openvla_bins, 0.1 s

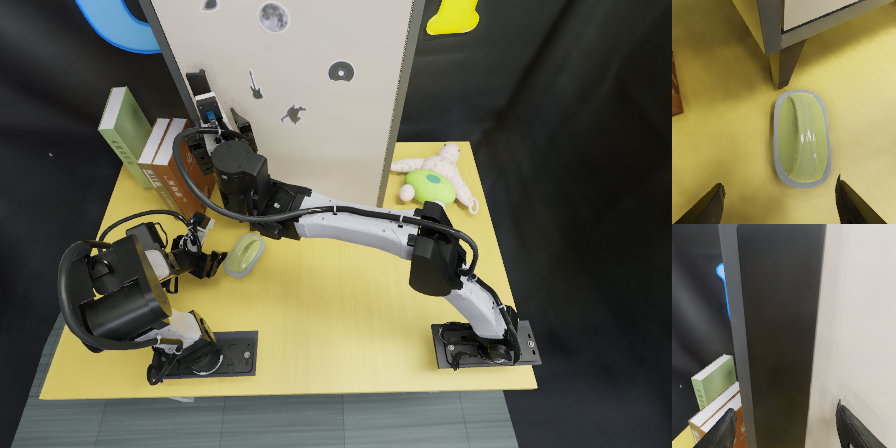R -218 -186 656, -37 -83 41, 93 -32 18, 63. L -316 65 926, 33 -18 93, 89 39 -24, 69. Camera 963, 0 -51 -86

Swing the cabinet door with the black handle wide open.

128 128 128 129 128 128 161 128 128 128 128 128 128 189
